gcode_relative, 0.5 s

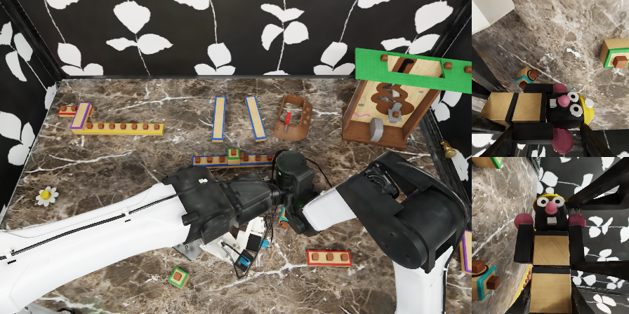R 261 64 113, -15 99 -5, -8 4 100, 31. L 205 95 138, 32 25 -91, -80 59 -12, 64. Camera 1 5 712, 53 1 -85, 0 -100 -1

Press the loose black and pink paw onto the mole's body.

T1 G91 G1 X-0.1 Y-0.3 Z-0.8 A0.0 B0.0 C0.0 S0.0
T2 G91 G1 X-5.2 Y-0.6 Z5.2 A-0.3 B0.2 C0.3 S82.3
